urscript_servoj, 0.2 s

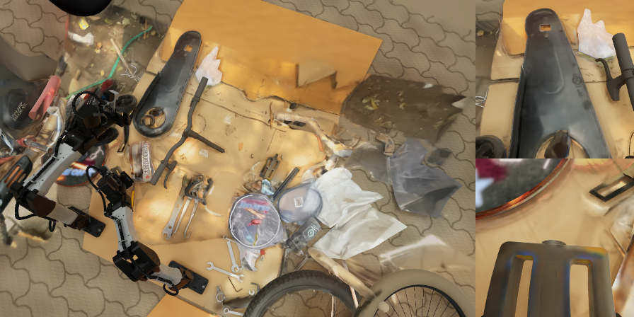R joints 61 119 86 -14 -4 -1, 257 210 94, 27 64 -72, 90 -43 -4, 69. L joints -2 105 92 -14 0 0, 556 258 267, 89 -3 -45, -3 -100 0, 81. Camera 374 -357 1244, 18 9 -98, 45 -90 0
servoj([1.0651, 2.0683, 1.5070, -0.2394, -0.0755, -0.0148]) # right
rq_move(68) # right
servoj([-0.0370, 1.8296, 1.6058, -0.2389, -0.0019, -0.0059]) # left
rq_move(35) # left

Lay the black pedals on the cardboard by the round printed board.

servoj([1.1801, 2.0056, 1.4217, -0.1428, 0.0263, 0.0331]) # right
rq_move(178) # right
rq_move(34) # left
